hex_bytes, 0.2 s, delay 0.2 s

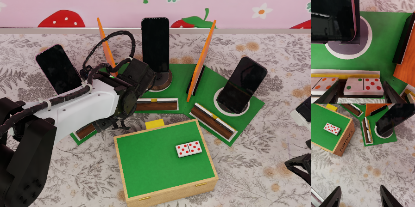R 267 544 226, -37 82 43, 77 1 64, 62. L -136 725 430, -35 84 42, 76 0 64, 68. Camera 759, 0 85 53, 100 0 0

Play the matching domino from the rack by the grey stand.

80080080080080080058C7FD8008067FA807805868
